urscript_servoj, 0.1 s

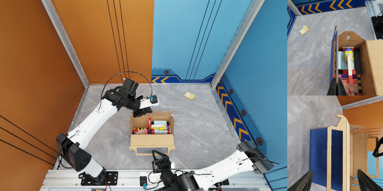R joints 109 78 51 -35 67 -18, 58 6 181, 81 47 -35, 39 1 92, 78. L joints -33 89 94 -59 33 50, 267 21 279, 10 -72 -68, -99 0 -15, 4. Camera -135 49 875, 65 1 -76, 0 -100 -1
servoj([1.8962, 1.3616, 0.8894, -0.6061, 1.1631, -0.3217]) # right
rq_move(42) # right
servoj([-0.5843, 1.5498, 1.6336, -1.0356, 0.5797, 0.8659]) # left
rq_move(244) # left

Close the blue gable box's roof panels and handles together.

rq_move(40) # right
servoj([-0.5785, 1.5728, 1.5741, -1.0788, 0.6630, 0.8126]) # left
rq_move(255) # left
